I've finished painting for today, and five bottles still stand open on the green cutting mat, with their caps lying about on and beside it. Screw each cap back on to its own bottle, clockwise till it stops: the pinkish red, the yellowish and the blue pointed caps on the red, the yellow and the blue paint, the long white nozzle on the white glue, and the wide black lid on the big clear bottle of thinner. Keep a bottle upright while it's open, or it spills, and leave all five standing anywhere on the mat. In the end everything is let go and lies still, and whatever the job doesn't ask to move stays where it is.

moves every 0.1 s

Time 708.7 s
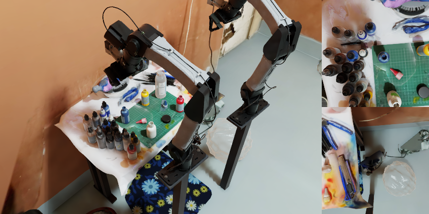C548 R563682532472589535575498567092 L467682448470589534574499568092

L506504502501497497500
L511508503502495495500
L523522507502487488465
L533531511503480482465
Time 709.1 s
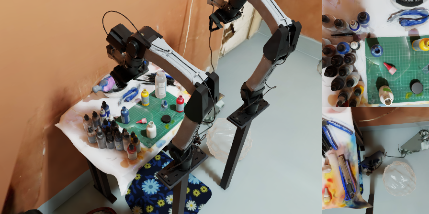C548 R563682532472589535575498567092 L470687449476592532571495570073

L540539513502472479484
L541543514500465478500
L542546514496461479500
L541548514494458480500
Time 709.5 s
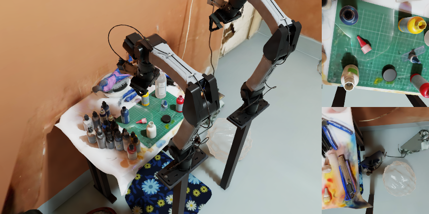C548 R563682532472589535575498567092 L487706456494597522546483587058

L541548514491457484500
L541550514488456486500
L537551513487457491500
L533549512487458494500
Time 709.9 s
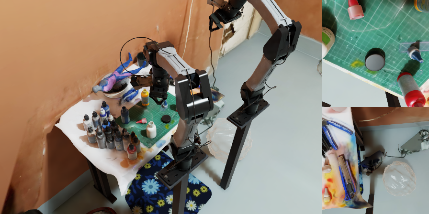C548 R563682532472589535575498567092 L502724462503600508511492599058

L522542507490467498500
L513536504493474500500
L504525500496483501500
L501517499498490501500
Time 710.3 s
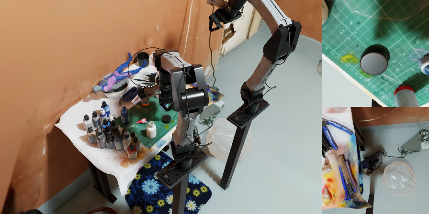C548 R563682532472589535575498567092 L507735463504600501489499599058

L498508499499495502500
L497504499499498502500
L497501500
L498501500
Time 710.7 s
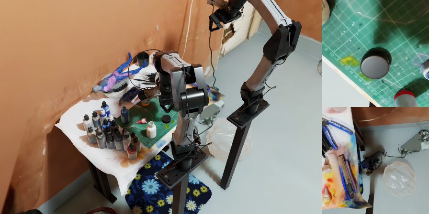C548 R563682532472589535575498567092 L507736463503600501485500599058

L498501500
L498501500
L498501500
L498501500
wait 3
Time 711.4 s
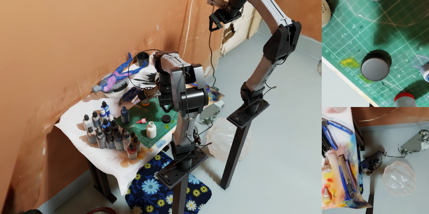C548 R563682532472589535575498567092 L506737463502600500485500599058

hold
hold
L502505500
L503510500
L503522498
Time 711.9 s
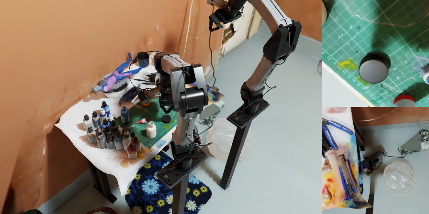C548 R563682532472589535575498567092 L507739463501600502485499599058

L503531497
L503536495
L503535495
L503527496
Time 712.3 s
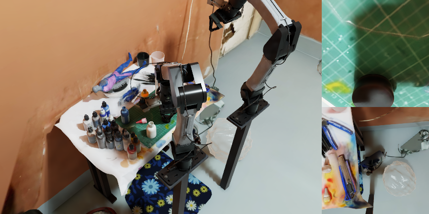C548 R563682532472589535575498567092 L507751463501600501485499599058

L502521496
L501512498
L501507498
L500503499
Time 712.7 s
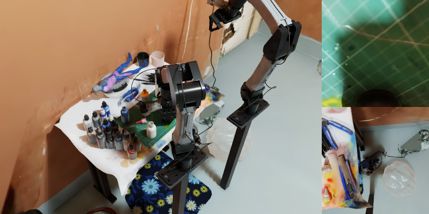C548 R563682532472589535575498567092 L508755462501600501485500599058

hold
hold
hold
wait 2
L500500500500500500469
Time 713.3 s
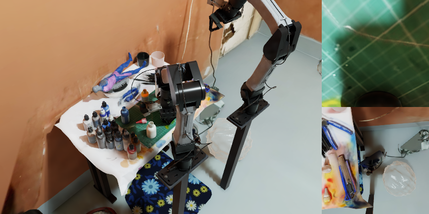C548 R563682532472589535575498567092 L508756462501600500485500599049

L500500500500500500469
L500500500500500500486
L500500500500500500489
L500500500500500500489
L499500500500500500489
L498487506503500501490
L497475513505500501490
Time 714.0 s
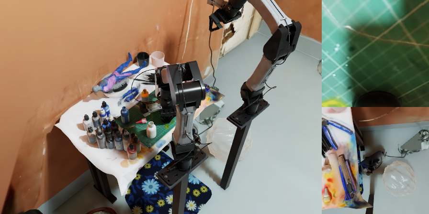C548 R563682532472589535575498567092 L508756462501600500485500599039

L497456514506500501490
L496440516508500502490
L496430515509500502490
L497428514509500502490
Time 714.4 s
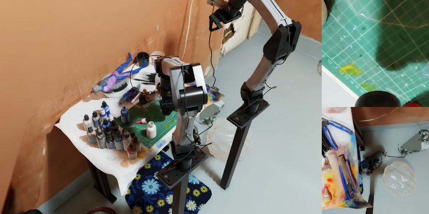C548 R563682532472589535575498567092 L508740462502600498485502599039

L497433520508498502490
L497437526507495502490
L494445542508488501490
L493455554507483501490
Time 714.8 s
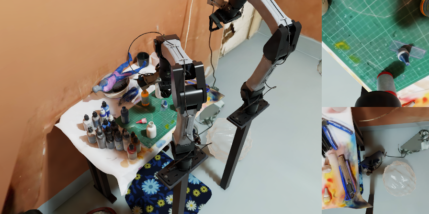C548 R563682532472589535575498567092 L506722469501600503481497598039

L492462563506478500490
L492463566507475499490
L491467564509474499490
L492470560509475499490
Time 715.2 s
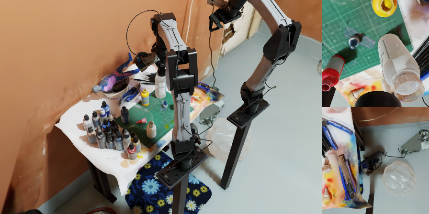C548 R563682532472589535575498567092 L502712490499600508460493591039

L496485542505481499490
L498498529503486499490
L501510510498491498490
L502514501496495498490
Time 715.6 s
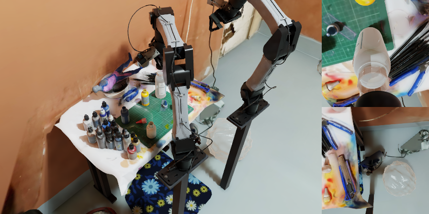C548 R563682532472589535575498567092 L501713501499600509445492583039

L501508499497497499490
L500505497
L500502498
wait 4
L500504500499501499490
L500507500498502499490
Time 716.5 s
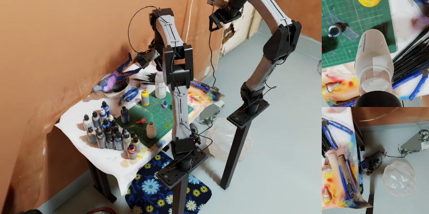C548 R563682532472589535575498567092 L501714500500600506444494582038

L501512500496502498490
L502515500495502498490
L502513501497502498490
L502509500
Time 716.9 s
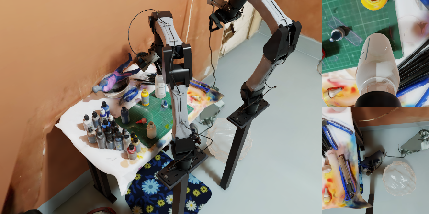C548 R563682532472589535575498567092 L501719500501600501444500583038

L502506500
L502504501
L502509500500501499490
L502514500498501499490
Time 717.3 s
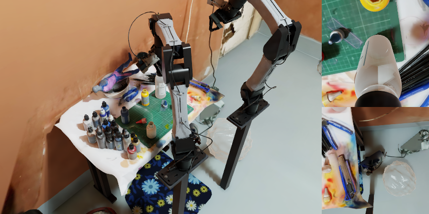C548 R563682532472589535575498567092 L501721500501600501444500583039

L502517498496501498490
L502520497495501498490
L503519497495515498490
L503519497495530497490
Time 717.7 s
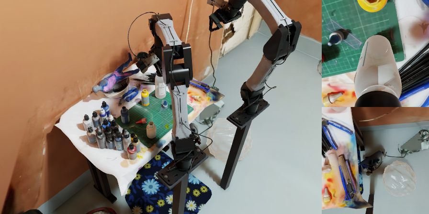C548 R563682532472589535575498567092 L501721500501600501446499584039

L502519497495542497490
L502518497495548497490
L503517497495527497490
L503517497495504498490
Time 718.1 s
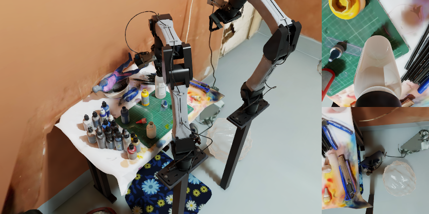C548 R563682532472589535575498567092 L501722500501600500479500598039

L503517497495495498490
L502517497495495498490
L502517497495513498490
L502517497495530497490
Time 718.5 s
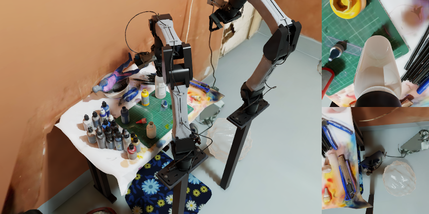C548 R563682532472589535575498567092 L501722500501600500477500597039

L502517497495544497490
L502517497495552497490
L502517497495556497490
L502517497495558497490
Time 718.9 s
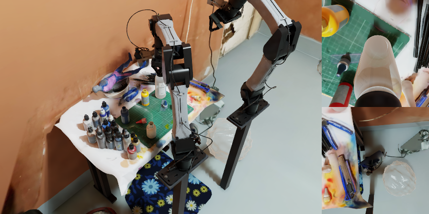C548 R563682532472589535575498567092 L501722500501600500520500598039

L503517498495559497490
L503517498495560497490
L502517498495560497490
L502517498495560497490
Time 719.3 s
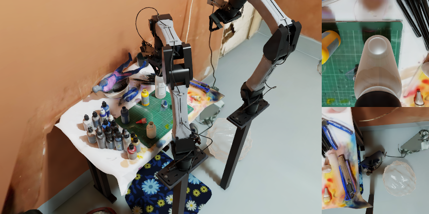C548 R563682532472589535575498567092 L502722499501600498573501569039

L502517498495560497490
L502517498495560496490
L503518497495560496490
L503518497494560496490
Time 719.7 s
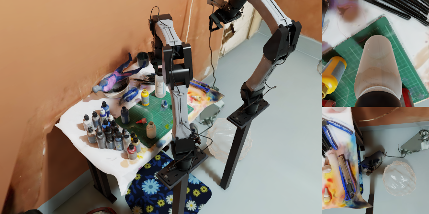C548 R563682532472589535575498567092 L502722500500600499598500520039

L504517495494560497490
L503517495494560497490
L502518494494560497490
L501518494494560498490
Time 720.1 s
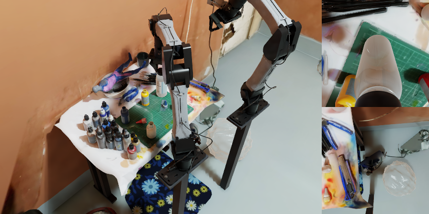C548 R563682532472589535575498567092 L502722500501600500594499466039

L500518493493561499490
L500517494494561499490
L500500500500500500490
L500500500500500500490
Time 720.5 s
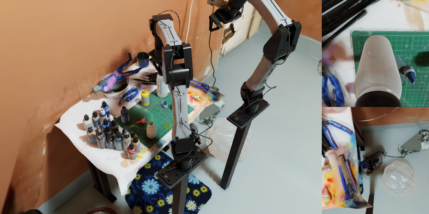C548 R563682532472589535575498567092 L503722500500600500576500435039

L500501500500495500490
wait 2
L503507499496502500490
L505512500493503500490
L503520499491502499490
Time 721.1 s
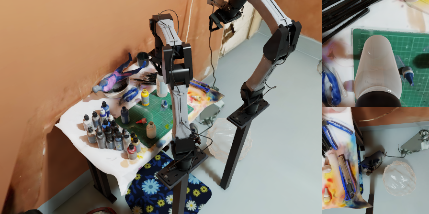C548 R563682532472589535575498567092 L503722500500600499578499437039

L501528495489502499490
L501534492488508497490
L502540490485515497490
L502547488483521496490
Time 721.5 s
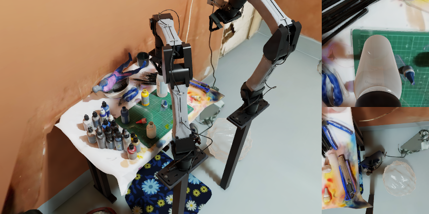C548 R563682532472589535575498567092 L503722500500600498576499435039

L502553485481525495490
L503552486482527494490
L500500500500500500490
L500500500500500500490
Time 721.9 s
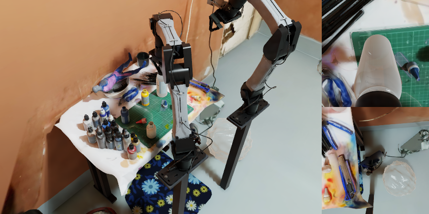C548 R563682532472589535575498567092 L502722500499600498567499426039

L500501499499496500490
hold
hold
L500513496494498499490
L501524492489499497490
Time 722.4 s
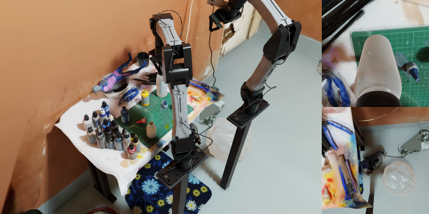C548 R563682532472589535575498567092 L502722500499600498568499427039

L502529491487505497490
L502534490486512496490
L503539488484518495490
L500500500500500500490
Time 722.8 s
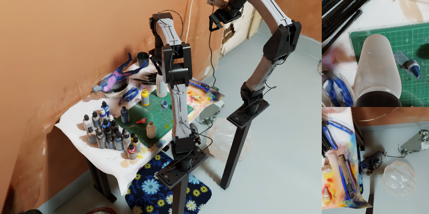C548 R563682532472589535575498567092 L502722500499600497564498423039

L500500500500500500490
L500501499
hold
hold
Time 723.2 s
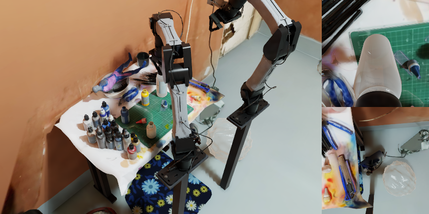C548 R563682532472589535575498567092 L502722500499600497564498423039

L501501499499500500519
L501501499499500500520
L501500500500500499513
hold
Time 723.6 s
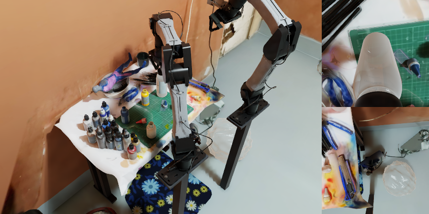C548 R563682532472589535575498567092 L502722500498600496564498423057

hold
L502499501
L500487504504501499500
L498474506508501500500
L493477498510500494481
L487482489511499488481
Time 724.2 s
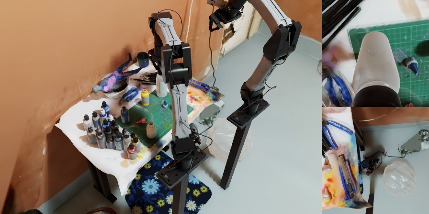C548 R563682532472589535575498567092 L501721499501600496565496424043

L479495474515497478491
L476504467521496471500
L491516461526497469500
L509526460530499468500
